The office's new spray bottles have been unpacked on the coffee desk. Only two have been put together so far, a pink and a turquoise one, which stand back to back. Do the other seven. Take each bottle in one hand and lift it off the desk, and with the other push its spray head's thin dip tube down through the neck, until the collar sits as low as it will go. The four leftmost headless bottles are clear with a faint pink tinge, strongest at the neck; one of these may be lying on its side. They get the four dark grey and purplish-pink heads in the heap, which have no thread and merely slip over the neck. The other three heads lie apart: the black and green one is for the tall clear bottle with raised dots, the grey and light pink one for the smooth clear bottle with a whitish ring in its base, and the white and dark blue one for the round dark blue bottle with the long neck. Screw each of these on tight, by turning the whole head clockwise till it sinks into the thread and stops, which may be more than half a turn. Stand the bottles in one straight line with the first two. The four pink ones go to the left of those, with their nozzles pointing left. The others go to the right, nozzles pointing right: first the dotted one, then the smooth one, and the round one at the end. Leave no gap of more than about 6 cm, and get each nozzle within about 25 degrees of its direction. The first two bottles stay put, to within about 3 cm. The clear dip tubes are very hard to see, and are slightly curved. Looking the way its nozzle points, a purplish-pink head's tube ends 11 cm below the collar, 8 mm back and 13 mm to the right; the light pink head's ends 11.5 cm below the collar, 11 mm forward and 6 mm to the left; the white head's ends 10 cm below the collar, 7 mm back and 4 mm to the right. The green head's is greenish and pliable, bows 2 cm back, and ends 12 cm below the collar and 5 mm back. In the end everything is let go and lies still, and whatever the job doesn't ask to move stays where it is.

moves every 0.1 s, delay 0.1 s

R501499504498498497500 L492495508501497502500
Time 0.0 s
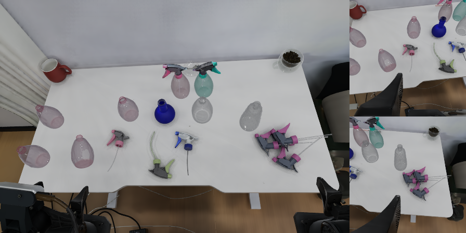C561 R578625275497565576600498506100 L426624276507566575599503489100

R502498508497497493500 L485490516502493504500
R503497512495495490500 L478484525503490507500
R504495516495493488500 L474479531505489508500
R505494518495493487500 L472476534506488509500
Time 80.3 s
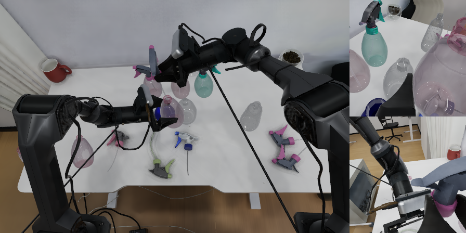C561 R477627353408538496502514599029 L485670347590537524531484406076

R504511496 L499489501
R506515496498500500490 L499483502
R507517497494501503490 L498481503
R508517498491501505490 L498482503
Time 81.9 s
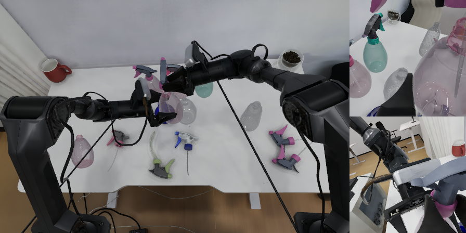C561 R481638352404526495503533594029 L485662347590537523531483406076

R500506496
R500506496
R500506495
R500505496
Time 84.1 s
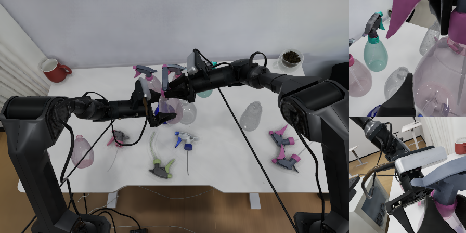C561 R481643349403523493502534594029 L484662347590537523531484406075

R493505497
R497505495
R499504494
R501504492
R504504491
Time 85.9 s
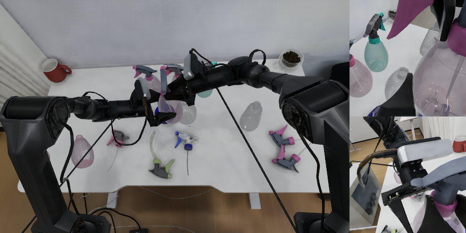C561 R481645348406533494501521598029 L484662347590537523531484406075

R501504498506498495490
R501503498503499496490
R500503498502499497490
R500503498502499497490
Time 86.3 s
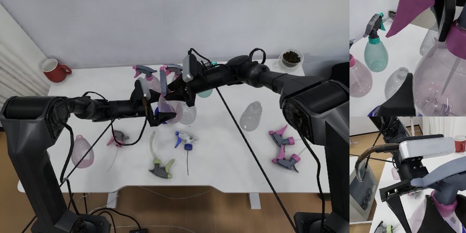C561 R482646348407536495501516599029 L484662347590537523531484406075

R500503498502499497490
R500502498
R500502498
R500502498
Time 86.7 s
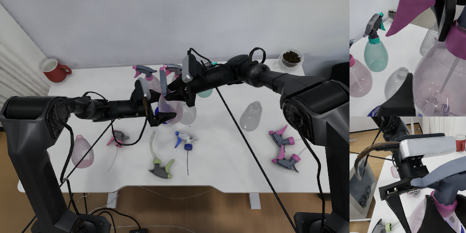C561 R482646348407538495501514599029 L484662347590537523531484406075

R500501498
R500501498
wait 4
R500501499500500500522
R500501499500500500522
R502500500500500500518
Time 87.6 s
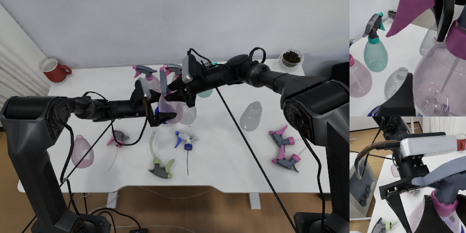C561 R482646348408539495501514599040 L484662347590537523531483406075

R504494504
R518489505 L498500495500499501490
R531484506 L496500491500497501490
R532483506 L495501491500496501490
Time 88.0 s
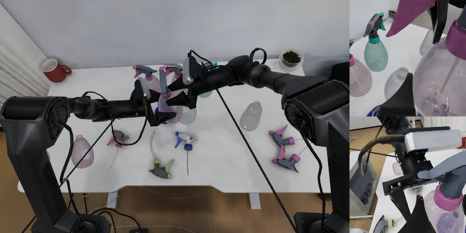C561 R484646346408539494500515599050 L484661347590537524532483407075

R536488505502500496500 L487505492501491502490
R539494501503499491500 L479509492501486502490
R535496500503499491500 L479509493501486503490
R534506499502499489500 L478511499500485503490
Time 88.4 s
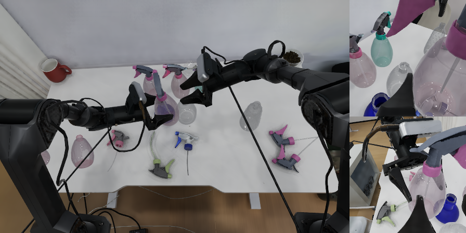C561 R495645346411546493499514599050 L480661345587537534542483411075

R534514497503499487500 L478512504501484503490
R533517496503499487500 L478512506501485503490
R534519497503500486500 L477513507500484503490
R536521498504500485500 L476514509500484503490
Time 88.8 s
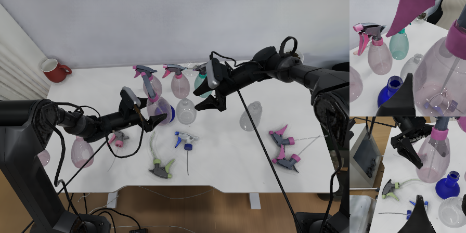C561 R506650342420559489496513599050 L473663347578538549558485420075

R535520499504500485500 L476515508500484503490
R537520499504500485500 L476517509499484504490
R538520498504500485500 L477519509499484503490
R538520498504499485500 L477518510499484503490
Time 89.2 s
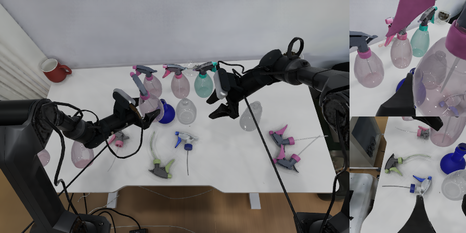C561 R517658338432572487494512599050 L465666352566539564573488432075

R538519498505498485491 L478519511499484503490
R539519498505498485491 L478518512500484502490
R540518497505498486495 L479517511500485502490
R541517497505498486500 L480517512500485502490
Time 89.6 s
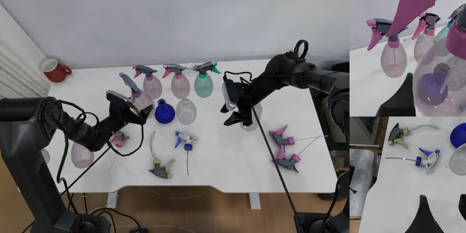C561 R528665333447583486490511599042 L456670358551540576585490449075

R541517497505497486500 L481517514500485502490
R540516497505496486500 L481516516500485502490
R541515497505495486500 L481516518501485503490
R542514497506495486500 L480516520501485503490
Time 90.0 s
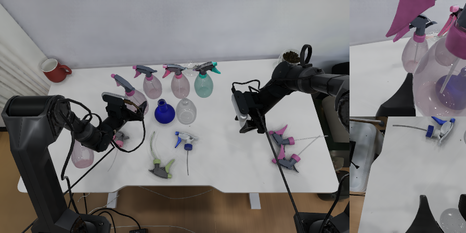C561 R541672329462591484485510598042 L448675364534541584594491466075

R541512497506495486500 L481516519501486503490
R542512497506494486500 L480517521500485502490
R543512496505493486500 L480518523500484503490
R540510497505494488500 L481519521499485503490
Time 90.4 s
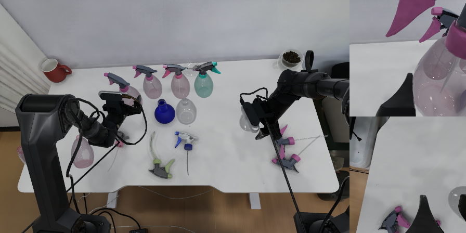C561 R554676325479597484477511597042 L440678372517540590599493485075

R539509497505493488500 L481521523499485503490
R538509497505492488500 L480523526498485503490
R537508497505492489500 L481523526498486503490
R535508497505491490500 L484524528498487503490
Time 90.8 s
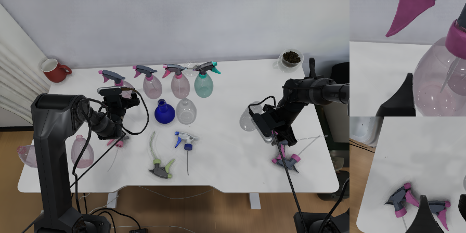C561 R566680321495599485467513594042 L432683381498539592600495504075

R534507498505491490500 L486524530498489502490
R533507498505490490500 L487525532498490502490
R524505501504494493500 L492520521497493502490
R524507500504492494500 L496521517497496502490
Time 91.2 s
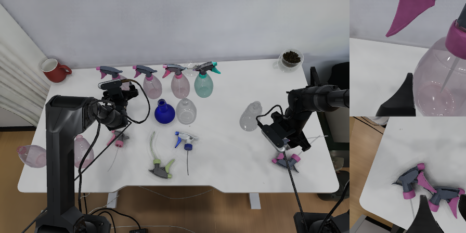C561 R576683317508599487457515589042 L426688392484538591598496519075

R525508499504490494500 L499522514497498502490
R526509497504489494500 L501523514497500502490
R519506500504493496500 L502518508497501502490
R514508501503495498500 L503515502497501502490
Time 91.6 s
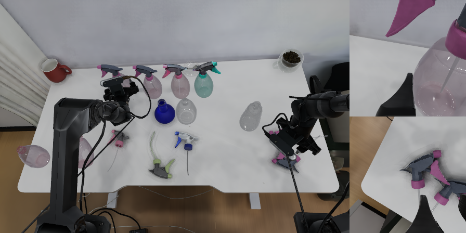C561 R583685315517598490447517583042 L424693398480538590597497523075

R511509501503497499500 L503512499
R510510500502497499500 L503511499
R508511499501497499500 L504511498
R507510499501498499500 L504511498
